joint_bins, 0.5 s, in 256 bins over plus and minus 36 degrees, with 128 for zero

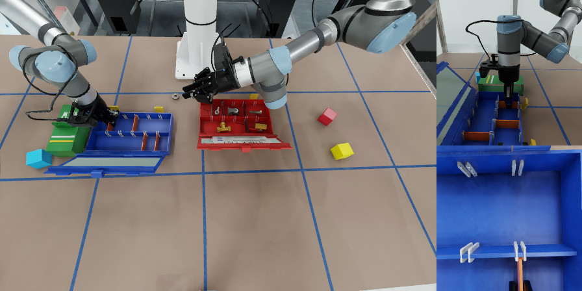R joints 36 -86 105 -69 114 67, 376 -386 22, -2 0 -100, -6 -100 0, 13. L joints -29 -127 -80 -177 -116 -9, 381 -50 217, -1 -91 -42, -100 1 0, 24. Camera 803 7 704, -41 7 -91, 5 100 5

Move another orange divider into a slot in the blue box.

132 125 141 116 131 124 54 128 128 128 128 128 128 68
